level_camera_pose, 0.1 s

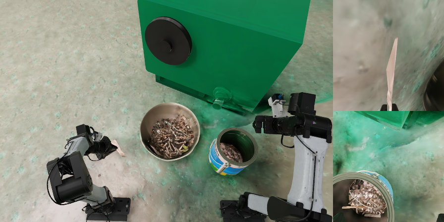R 409 657 353, 0 88 48, 100 2 -4, 95. L -267 921 355, 52 81 27, 59 -57 57, 6. Camera 974, 0 84 54, 100 0 0
R602664338500588548600502496095 L433730339552581527559443557006

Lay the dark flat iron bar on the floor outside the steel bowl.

L433736339559574532559434546000
